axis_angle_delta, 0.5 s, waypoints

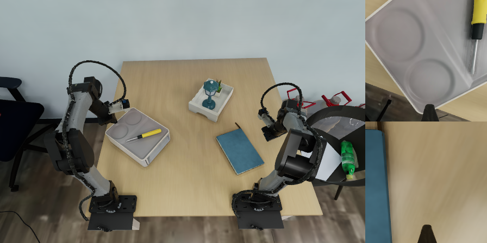R 296 -402 70, 25 8 -96, 38 -92 2, 0. L 326 314 172, 12 -22 -97, -93 -36 -4, 0. Camera -195 -15 930, 56 2 -83, -1 -100 -3

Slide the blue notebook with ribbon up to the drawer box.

right position: -0.3 2.9 -0.6; rotation: -0.54 -0.09 -0.84 2.1
left position: 0.0 0.0 0.0; rotation: -0.04 -0.99 0.09 0.1
